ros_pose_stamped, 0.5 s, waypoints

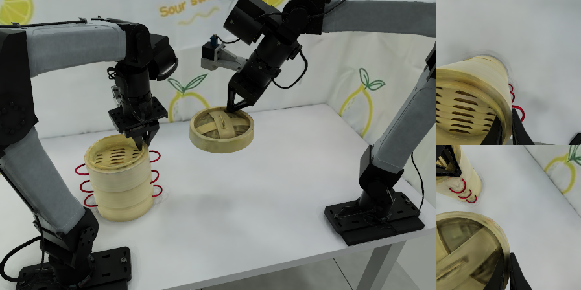R 191 -41 213, 32 37 -87, 77 -63 1, 9. L 200 157 143, 13 2 -99, 31 -95 2, 14. Camera -422 148 595, 77 -20 -60, -25 -97 0
right_pose: {position: {x: 0.1911, y: -0.0407, z: 0.2132}, orientation: {x: -0.874, y: -0.415, z: -0.230, w: 0.104}}
right_gripper: {position: 0.0087}
left_pose: {position: {x: 0.1999, y: 0.1569, z: 0.1432}, orientation: {x: 0.985, y: 0.156, z: 0.068, w: 0.000}}
left_gripper: {position: 0.0137}

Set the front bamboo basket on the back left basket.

right_pose: {position: {x: 0.1916, y: -0.0399, z: 0.2126}, orientation: {x: -0.872, y: -0.415, z: -0.235, w: 0.106}}
right_gripper: {position: 0.0000}
left_pose: {position: {x: 0.1995, y: 0.1562, z: 0.1490}, orientation: {x: 0.985, y: 0.154, z: 0.076, w: 0.009}}
left_gripper: {position: 0.0456}
